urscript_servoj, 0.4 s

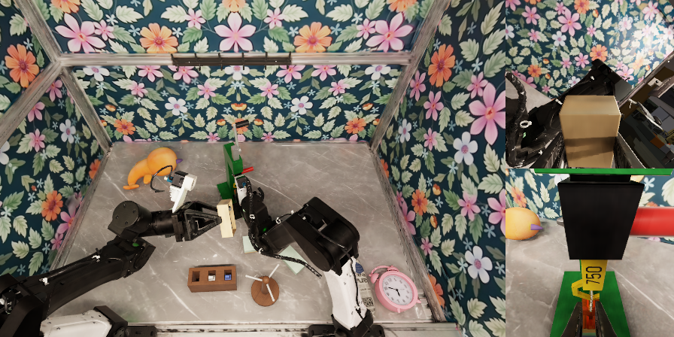R joints 41 118 50 53 19 4, 427 -12 95, 90 35 -26, 36 -93 1, 11. L joints -31 71 31 59 57 -58, 200 20 320, 1 -99 16, -75 10 66, 46. Camera -125 -60 885, 64 0 -77, -1 -100 -1
servoj([0.7096, 2.0657, 0.8719, 0.9174, 0.3269, 0.0734]) # right
rq_move(225) # right
servoj([-0.5355, 1.2462, 0.5330, 1.0286, 1.0030, -1.0077]) # left
rq_move(128) # left

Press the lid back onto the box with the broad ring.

servoj([0.7269, 1.9683, 0.7580, 0.8839, 0.3327, 0.0794]) # right
rq_move(228) # right
rq_move(137) # left
